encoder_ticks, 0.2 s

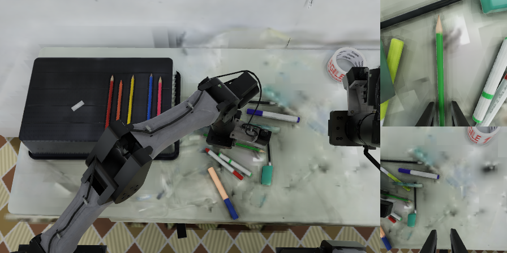R joints -2 70 70 -66 0 -2, 275 -311 208, 40 0 -91, 1 -100 0, 19. L joints -49 142 123 -63 13 57, 307 -98 14, -9 -23 -97, -95 30 2, 22. Camera 9 -4 877, 37 1 -93, 1 -100 -1
2031,2843,2844,1301,2046,2029,19,1491,3668,3446,1334,2199,2702,22

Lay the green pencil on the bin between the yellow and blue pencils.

2031,2843,2844,1301,2046,2030,19,1492,3673,3441,1334,2197,2693,20
